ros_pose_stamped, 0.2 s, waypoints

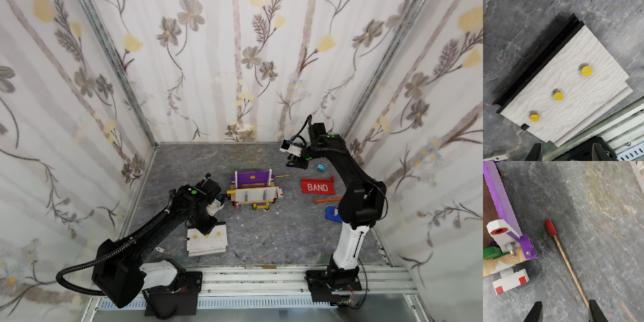R 453 -174 189, 28 51 -82, 94 -31 13, 35. L 165 193 129, -2 -4 -100, -62 -78 4, 39. Camera -127 63 893, 64 -2 -77, -1 -100 1
right_pose: {position: {x: 0.4527, y: -0.1744, z: 0.1889}, orientation: {x: -0.759, y: -0.576, z: -0.278, w: 0.123}}
right_gripper: {position: 0.0351}
left_pose: {position: {x: 0.1653, y: 0.1927, z: 0.1295}, orientation: {x: 0.945, y: -0.328, z: -0.001, w: 0.020}}
left_gripper: {position: 0.0392}

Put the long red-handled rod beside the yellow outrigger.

right_pose: {position: {x: 0.4869, y: -0.1411, z: 0.0917}, orientation: {x: -0.646, y: -0.713, z: -0.187, w: 0.196}}
right_gripper: {position: 0.0356}
left_pose: {position: {x: 0.1683, y: 0.1976, z: 0.1326}, orientation: {x: 0.946, y: -0.324, z: -0.004, w: 0.001}}
left_gripper: {position: 0.0402}
